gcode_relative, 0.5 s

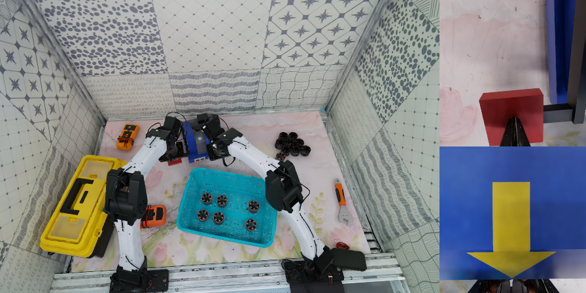R 471 5 81, 40 8 -91, 22 -98 0, 43. L 466 199 82, 30 5 -95, 13 -99 -1, 2. Camera -108 22 995, 56 -2 -83, -6 -100 -1

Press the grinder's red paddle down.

T1 G91 G1 X-0.2 Y0.2 Z-0.7 A0.0 B0.0 C0.0 S31.7
T2 G91 G1 X-0.5 Y0.2 Z-21.3 A0.0 B0.0 C0.0 S1.9
